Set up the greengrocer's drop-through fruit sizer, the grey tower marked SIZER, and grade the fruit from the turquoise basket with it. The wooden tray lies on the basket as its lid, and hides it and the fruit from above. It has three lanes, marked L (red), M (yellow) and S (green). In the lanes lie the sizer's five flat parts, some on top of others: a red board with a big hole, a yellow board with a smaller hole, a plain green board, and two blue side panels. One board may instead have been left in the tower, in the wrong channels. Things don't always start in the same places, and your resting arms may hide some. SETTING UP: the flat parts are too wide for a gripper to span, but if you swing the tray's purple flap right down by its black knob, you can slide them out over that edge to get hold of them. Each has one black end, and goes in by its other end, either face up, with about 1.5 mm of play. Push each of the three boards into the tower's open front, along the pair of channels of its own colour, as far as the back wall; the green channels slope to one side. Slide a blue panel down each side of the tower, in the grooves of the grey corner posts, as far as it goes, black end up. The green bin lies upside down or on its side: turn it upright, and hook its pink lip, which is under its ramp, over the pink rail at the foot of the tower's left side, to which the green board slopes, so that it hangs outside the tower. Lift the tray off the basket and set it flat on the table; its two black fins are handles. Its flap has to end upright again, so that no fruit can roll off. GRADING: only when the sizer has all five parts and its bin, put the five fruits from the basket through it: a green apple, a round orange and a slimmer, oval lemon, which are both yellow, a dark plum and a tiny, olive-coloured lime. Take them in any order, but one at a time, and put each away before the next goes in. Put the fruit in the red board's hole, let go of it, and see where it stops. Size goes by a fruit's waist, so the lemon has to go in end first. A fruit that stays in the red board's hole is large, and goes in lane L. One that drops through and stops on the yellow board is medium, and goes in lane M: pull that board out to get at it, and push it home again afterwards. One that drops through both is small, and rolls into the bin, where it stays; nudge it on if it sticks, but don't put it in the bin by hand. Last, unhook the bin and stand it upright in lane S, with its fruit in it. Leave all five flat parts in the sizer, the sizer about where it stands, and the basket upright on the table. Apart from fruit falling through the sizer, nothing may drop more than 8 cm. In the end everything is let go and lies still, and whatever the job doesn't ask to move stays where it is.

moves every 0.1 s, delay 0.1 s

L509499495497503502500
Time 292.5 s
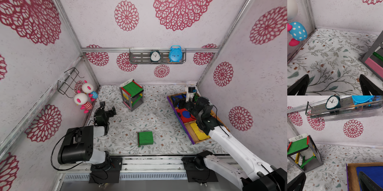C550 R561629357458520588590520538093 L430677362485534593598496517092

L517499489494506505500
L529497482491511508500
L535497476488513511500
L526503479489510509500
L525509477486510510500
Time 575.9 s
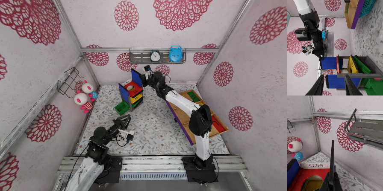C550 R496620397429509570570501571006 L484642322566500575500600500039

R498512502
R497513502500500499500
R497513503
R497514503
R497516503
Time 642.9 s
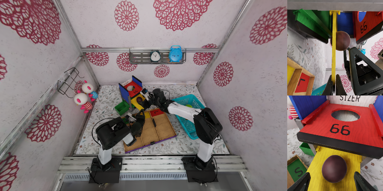C550 R499660370423544546550498586077 L503669352517500598500400500006

R489515511
R489517510
R489518510498502499500
R489518509498502499500
R491517508498502499500
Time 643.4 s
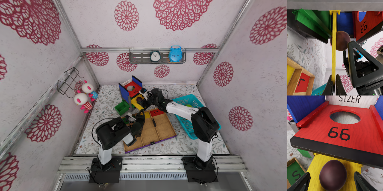C550 R496661373423544546551498586077 L503669352518500598500400500006

R493516507498502499500
R496515506498502499500
R496514506498502499500
R496515506498501499500
R496515505497501499500
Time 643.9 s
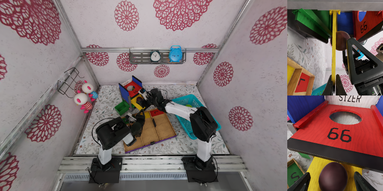C550 R495662373423543547551498586077 L503669352518500598500400500006

R497514504498501498500
R498509502
R499502501
hold
hold
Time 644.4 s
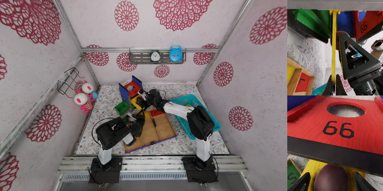C550 R494665374424545547552498586077 L503669352518500598500400500006

R501502499
R501502499
R501502499
R501502499
hold
hold
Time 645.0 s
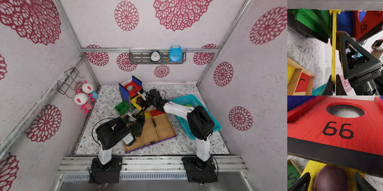C550 R494665374424545547552498585077 L503669352518500598500400500006

R501500500499500500495
R501500500500500500495
R501500500500500500494
R500499500500500501494
R500499500500500501494
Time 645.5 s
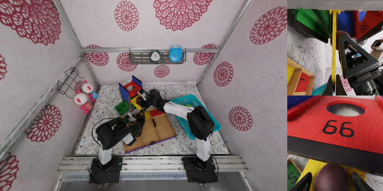C550 R494665374424546547552499585070 L503669352518500598500400500006

R500499500500500501494
R500499500500500500494
R500499500500500500494
R500500500500500500494
R500500500500500500494
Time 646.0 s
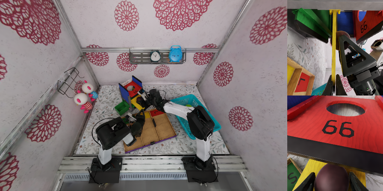C550 R494665374424546547552499585059 L503669352518500598500400500006

R500499500500500500494
R500499500500500500494
R500499500500500500494
R500500500500500500495
R500500500500500500495
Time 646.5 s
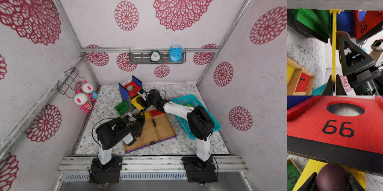C550 R494665374424546547552499585053 L503669352518500598500400500006

R500499500500500500507
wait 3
R502496498
R504492496
R506489494
R508486491
R515481487
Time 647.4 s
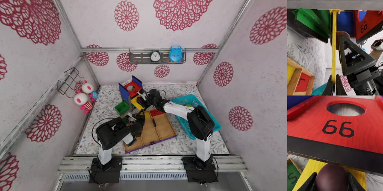C550 R494665374424546547552499585053 L503669352518500598500400500006

R521476483
R528474478500500500500
R534474476499501499500
R536481471496505497500
R536488467494507496500
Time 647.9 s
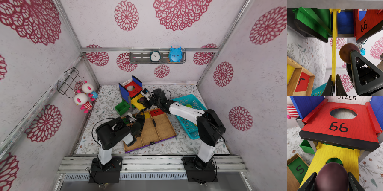C550 R501659369426547547553499585053 L504669352518500598500400500006

R532496467493509495500
R532501466491511493500
R532505466490513492500
R531506463490513492500
R530508460489514492500 L497500503
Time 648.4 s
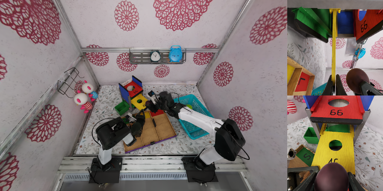C550 R514655356435556551563503578053 L504669352518500598500400500006

R530511459488516491500 L495499506
R526512463489515491500 L495499506
R522517462489516491500 L494499507
R520521461488517490500 L493499508
R517521464489516491500 L493499508
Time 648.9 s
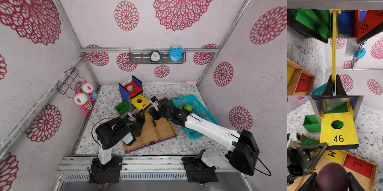C550 R520657341448568552574505567053 L503669352519500598500400500006

R513523465489516491500 L492499508
R510524465490518491500 L492499508
R507523466491517491500 L491499508
R503525467491517490500 L491499508
R501527470491518490500 L491499508
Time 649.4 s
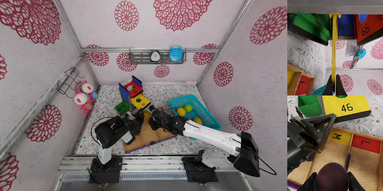C550 R519665325462579549583506555053 L502669354520500598500400500006

R498526472491518490500 L491499508
R499528473492517491500 L490499510
R500530476494517492500 L488499511
R504532484496514493500 L488499512
R505532490498511494500 L488499511
